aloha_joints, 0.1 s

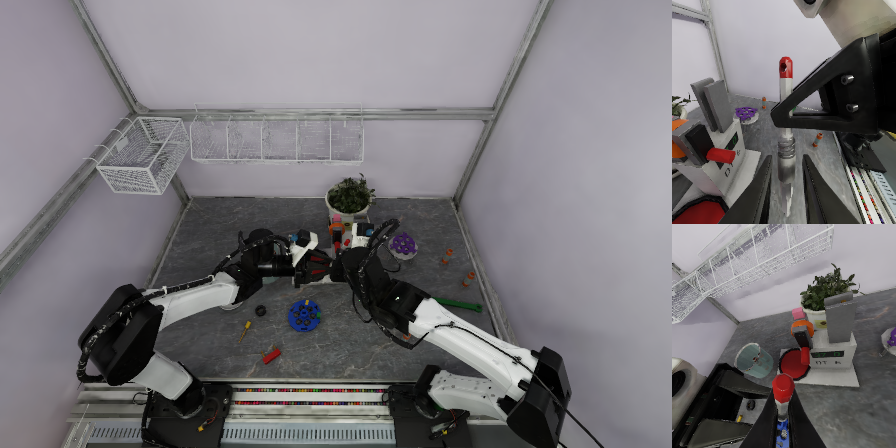R joints 50 64 52 -16 25 38, 289 -79 274, 85 34 -39, 17 -90 -41, 11. L joints -35 89 49 27 46 3, 276 -45 233, 12 -98 -17, -98 -14 13, 29. Camera -132 -64 886, 64 0 -77, 0 -100 0
[-0.618, 1.559, 0.859, 0.466, 0.804, 0.044, 0.31, 0.875, 1.115, 0.915, -0.275, 0.437, 0.665, 0.12]

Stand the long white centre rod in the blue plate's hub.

[-0.619, 1.563, 0.856, 0.464, 0.801, 0.043, 0.31, 0.874, 1.120, 0.921, -0.277, 0.439, 0.663, 0.00]
